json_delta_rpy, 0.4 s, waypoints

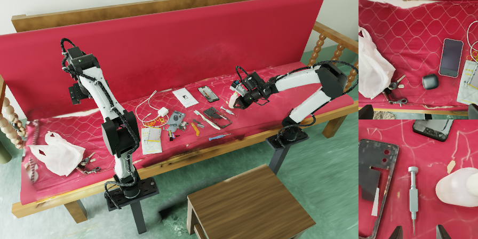R 261 -254 75, 55 26 -80, 43 -90 0, 34. L 276 449 320, 49 2 -87, 2 -100 -2, 94. Camera -549 413 925, 67 -27 -69, -38 -93 0

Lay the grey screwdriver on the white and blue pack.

{"right": {"position": {"x": 9.5, "y": 11.9, "z": -17.7}, "rotation": {"roll": 0.9, "pitch": -2.2, "yaw": 1.8}, "grip": 0.35}}
